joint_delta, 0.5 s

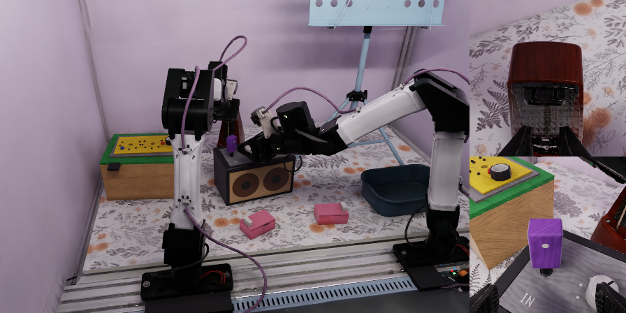R joints 61 100 61 18 18 7, 300 114 189, 71 61 -36, 66 -76 1, 55. L joints -16 109 85 -15 6 5, 517 141 179, 71 -31 -64, -40 -92 0, 14. Camera -568 289 688, 84 -13 -52, -15 -99 1

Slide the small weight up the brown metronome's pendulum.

R500500500500500500499 L500497511483500501496
